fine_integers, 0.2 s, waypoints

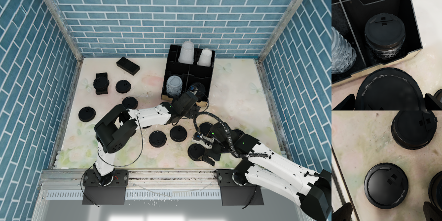R 120 -143 65, 17 45 -88, 93 -36 -1, 94. L 340 -81 95, 62 -38 -69, -51 -86 1, 89. Camera -139 46 936, 47 -1 -88, 0 -100 1
12009,-14312,6483,-23004,-15797,-5874,9386,34035,-8055,9496,26092,-7111,11070,8920

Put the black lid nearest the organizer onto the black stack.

12020,-14310,6457,-22993,-15775,-5939,9420,35996,-9326,11879,26731,-6953,10706,8652
